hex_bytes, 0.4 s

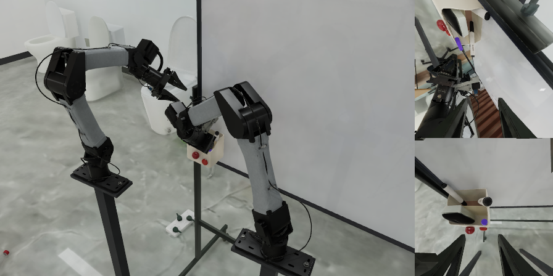R -4 675 981, 32 69 65, 82 15 -56, 56. L -92 519 1058, 85 52 -10, 41 -53 74, 52. Camera 1695, 0 56 83, 100 -1 0

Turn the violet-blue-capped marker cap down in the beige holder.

8058209CE7AE80D808644800800800800800800703
